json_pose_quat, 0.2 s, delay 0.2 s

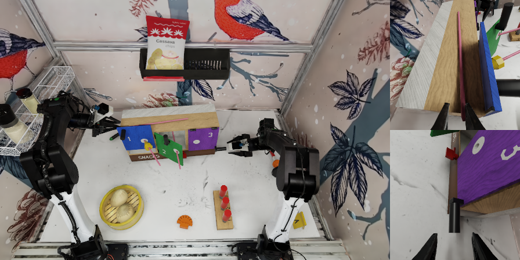R 412 -215 106, 24 80 -56, 86 9 50, 41. L 430 273 249, 27 -83 -49, -96 -19 -21, 18. Camera -116 -31 883, 63 -2 -77, -1 -100 2
{"right": {"position": [0.412, -0.215, 0.106], "rotation": [0.147, -0.504, -0.725, -0.447], "gripper": 0.041}, "left": {"position": [0.430, 0.273, 0.249], "rotation": [0.245, 0.631, -0.588, 0.443], "gripper": 0.018}}

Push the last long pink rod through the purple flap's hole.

{"left": {"position": [0.427, 0.263, 0.242], "rotation": [0.244, 0.629, -0.591, 0.442]}}
